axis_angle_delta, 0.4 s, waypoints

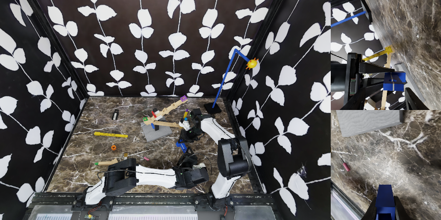R 302 -151 88, -3 52 -86, 26 -82 -51, 22. L 225 -174 109, 94 -12 -32, -24 42 -87, 57. Camera -118 -48 892, 64 -1 -77, 0 -100 1

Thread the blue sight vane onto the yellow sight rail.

right position: 0.0 0.0 0.0; rotation: -0.03 -0.09 1.00 0.3; gripper: 0.0
left position: 1.4 0.2 -1.6; rotation: 0.79 0.52 -0.32 1.8; gripper: 5.7
